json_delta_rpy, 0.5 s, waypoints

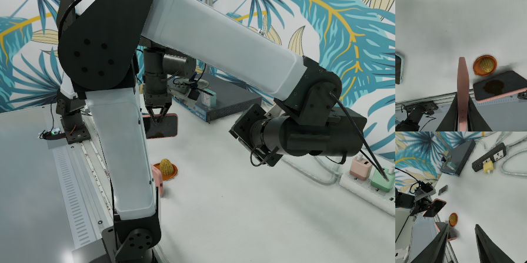R 275 -269 173, 31 82 -49, 49 -58 -66, 46. L 187 -13 125, -1 5 -100, -31 -95 -4, 12. Camera -59 -598 432, 48 74 -48, 84 -54 0

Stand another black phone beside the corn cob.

{"right": {"position": {"x": -0.1, "y": 0.1, "z": 0.0}, "grip": 0.48}, "left": {"position": {"x": 4.7, "y": -17.2, "z": -50.9}, "rotation": {"roll": -2.6, "pitch": -1.7, "yaw": 0.4}, "grip": 0.00}}
